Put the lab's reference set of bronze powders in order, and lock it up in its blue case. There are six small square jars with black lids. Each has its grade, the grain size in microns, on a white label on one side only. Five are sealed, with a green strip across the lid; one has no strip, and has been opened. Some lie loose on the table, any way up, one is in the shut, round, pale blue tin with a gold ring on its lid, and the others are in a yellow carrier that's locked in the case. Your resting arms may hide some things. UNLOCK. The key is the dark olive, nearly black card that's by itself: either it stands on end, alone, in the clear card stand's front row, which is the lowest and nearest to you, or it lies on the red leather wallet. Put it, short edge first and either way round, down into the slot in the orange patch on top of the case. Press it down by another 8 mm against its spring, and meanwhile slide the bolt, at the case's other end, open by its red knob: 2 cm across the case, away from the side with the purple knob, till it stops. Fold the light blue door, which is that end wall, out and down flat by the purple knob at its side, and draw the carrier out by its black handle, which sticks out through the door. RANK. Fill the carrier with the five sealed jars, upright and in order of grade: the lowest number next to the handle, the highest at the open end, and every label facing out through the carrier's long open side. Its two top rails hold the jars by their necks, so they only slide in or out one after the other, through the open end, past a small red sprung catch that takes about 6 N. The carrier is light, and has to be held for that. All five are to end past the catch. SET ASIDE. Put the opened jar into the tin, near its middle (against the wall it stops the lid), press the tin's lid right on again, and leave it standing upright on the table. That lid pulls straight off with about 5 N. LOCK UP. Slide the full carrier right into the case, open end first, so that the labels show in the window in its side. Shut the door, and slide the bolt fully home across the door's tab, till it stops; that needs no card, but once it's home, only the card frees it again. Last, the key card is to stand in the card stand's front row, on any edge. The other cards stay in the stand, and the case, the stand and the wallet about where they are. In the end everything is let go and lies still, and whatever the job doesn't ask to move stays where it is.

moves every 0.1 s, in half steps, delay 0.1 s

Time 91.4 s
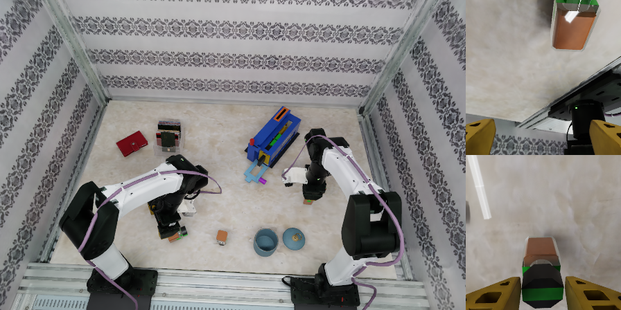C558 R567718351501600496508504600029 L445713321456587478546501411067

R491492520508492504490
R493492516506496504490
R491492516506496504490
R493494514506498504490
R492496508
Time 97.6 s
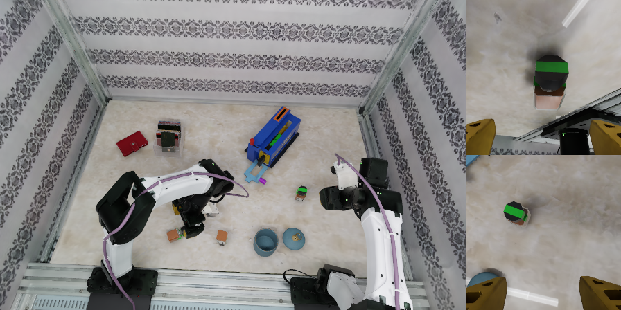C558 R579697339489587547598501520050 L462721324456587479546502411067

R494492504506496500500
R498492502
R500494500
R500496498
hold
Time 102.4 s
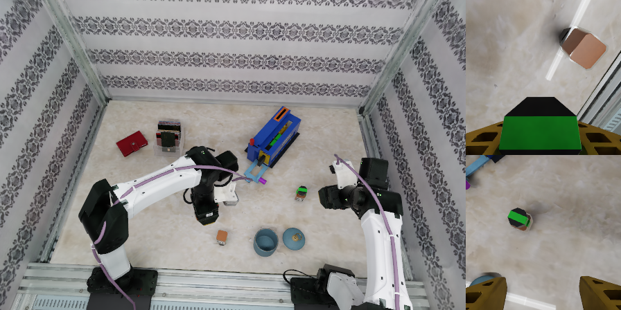C558 R578696340488586550597500522050 L485708326503598482532482407034

L709478545514540377490
L707478545520546377490
L709472549526552375490
L691488546524548389490
L668506541523542407490
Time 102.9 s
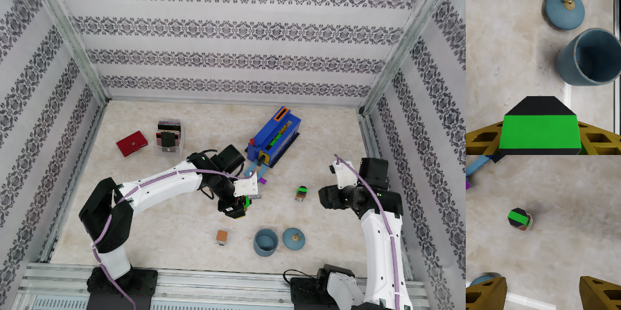C558 R578696340488586550597500522050 L514709333556581482499480402034

L634520531518534429490
L613522524515528441490
L597526521513524449490
L589532515512522453490
L585538512512522457490
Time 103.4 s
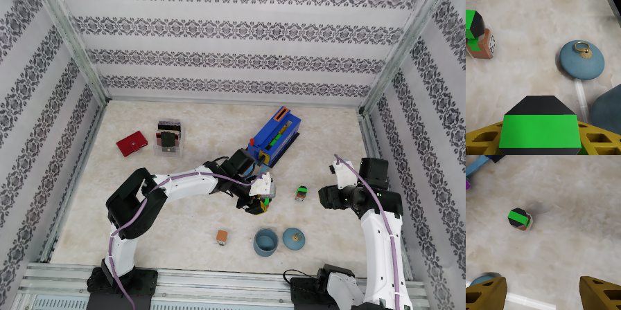C558 R578696340488586550597500522050 L530718339573565480483489402034

L583540508512522459490
L568518500510520463490
L556492499508518468490
L548468500508514470490
L544464498507514472490
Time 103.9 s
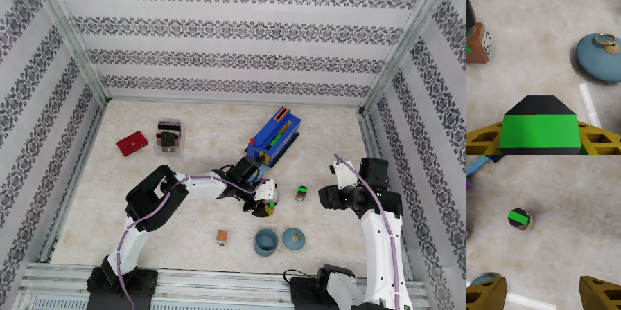C558 R578696340488586550597500522050 L537729341577559478478494403034

L542468496507514474490
L540470496505514476490
L536474496505512478490
L526482499503508482490
L514488499503504488490
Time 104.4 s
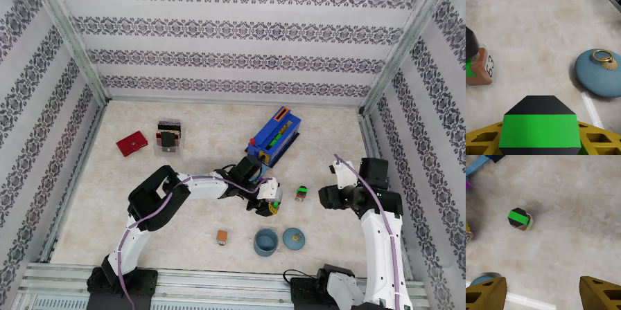C558 R578696340488586550597500522050 L541727341581553476473497404034

L508492502502502494490
L504496502
hold
hold
hold
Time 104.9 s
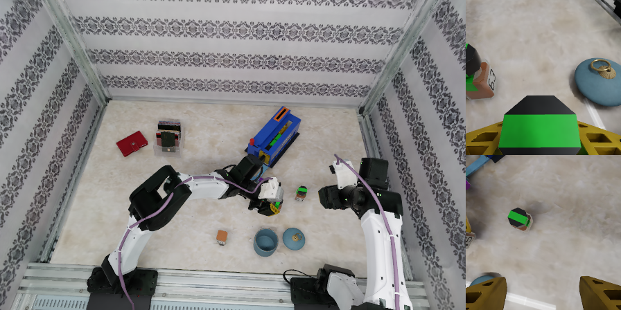C558 R578696340488586550597500522050 L543725341583550475471499404034

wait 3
L498504502
L498504502
L498504502
L498504500
hold
hold
L498504500
hold
L498512500
L500522500
L502538500
L506550500
L506544500
L506532502
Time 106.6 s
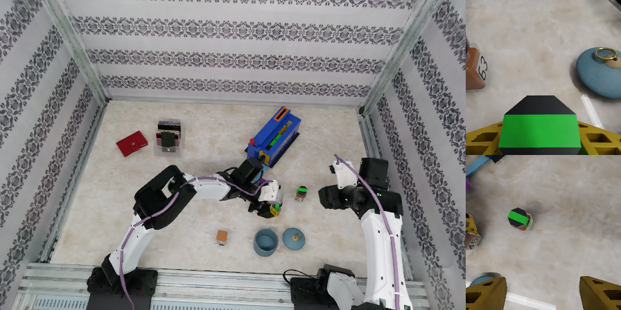C558 R578696340488586550597500522050 L543731340582551473471497404034

L504514504506498496490
L502510504
L500508502
L498508502
L498508502502498500517
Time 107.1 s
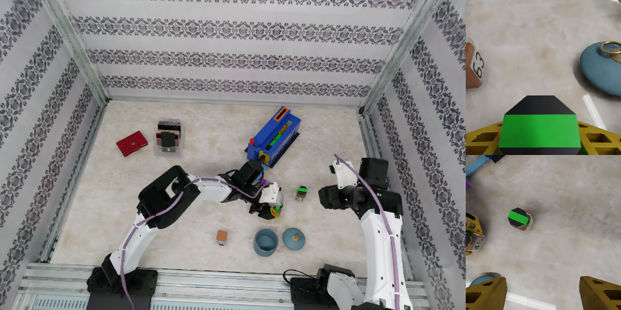C558 R578696340488586550597500522050 L544733340582550474470498404034

L498508502502498500517
L498508500502498500516
L494512498
L494514496
L492512496
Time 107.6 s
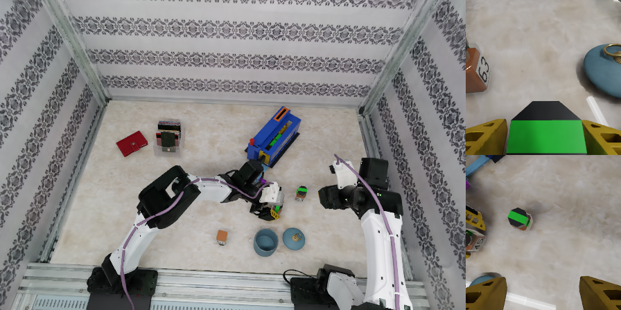C558 R578696340488586550597500522050 L544733341583550475471501404050

L488498501
L480484503
L462456508
L447424517
L418390504500498498500
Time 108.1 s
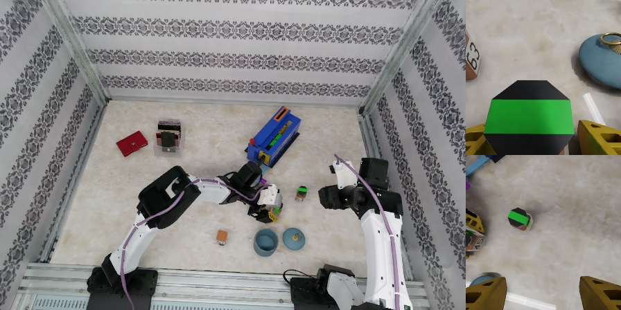C558 R578696340488586550597500522050 L541735340582552475471498404050

L398364495501498490500
L376368464499498486509
L371386443497500484509
L362416427493500482509
L362434427495498480505
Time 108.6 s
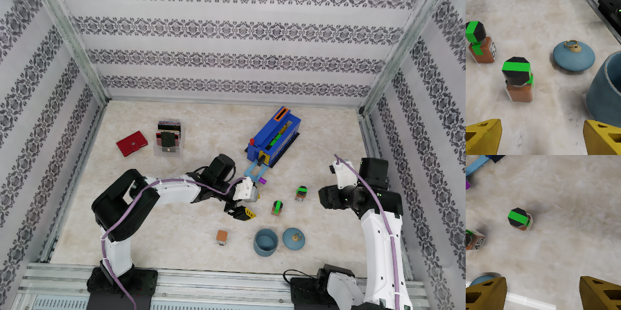C558 R578696340488586550597500522050 L519718336585550481478499402059

L364466431499498476505
L371486437503498474500
L377506438505498472500
L379516438508500470500
L426496460513504473500
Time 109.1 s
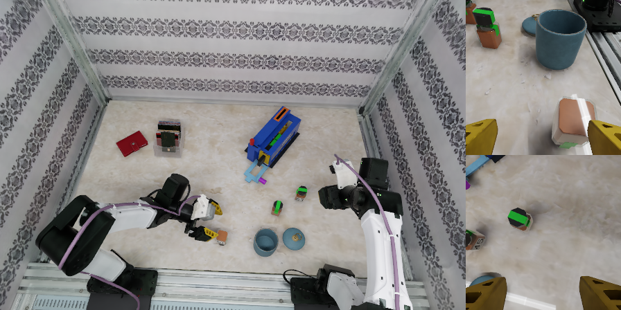C558 R578696340488586550597500522050 L489722322589544486488492401064

L471474479515510475500
L506456496517512479500
L508460498515510481500
L504466498511508485500
L502470496509508488500
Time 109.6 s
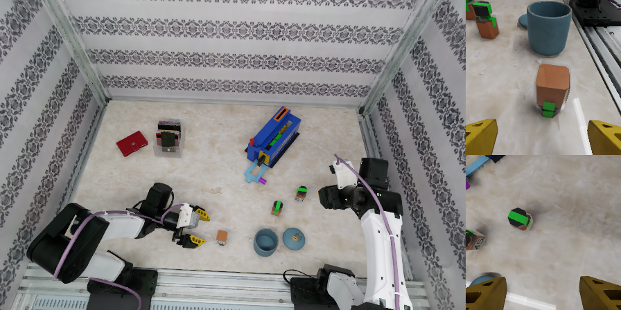C558 R578696340488586550597500522050 L482723319591539488489495401064

L502476494505508490500
L500486494502506494500
L500496498
hold
hold
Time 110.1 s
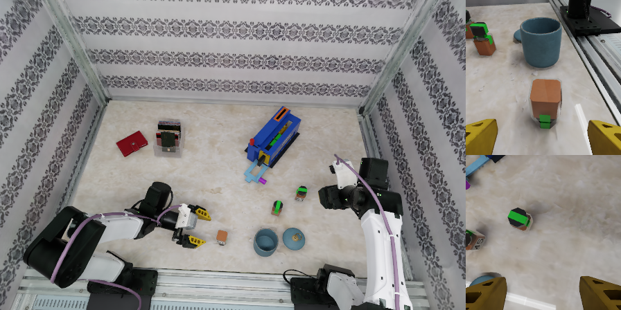C558 R578696340488586550597500522050 L483719318593533485484501401064

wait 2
L508506500
L516510497498502502500
L538522492498508502500
L556534489498514502500
L562530495502510502500
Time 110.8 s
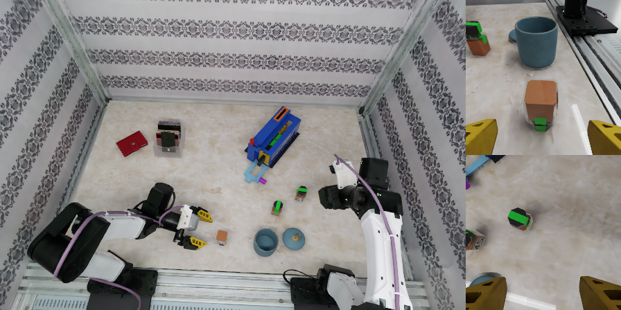C558 R578696340488586550597500522050 L485722316592534480480497402064

L561518509508504498500
L555508515510496497500
L549508516510494497500
L537504518508492498500
L525502521508490498500
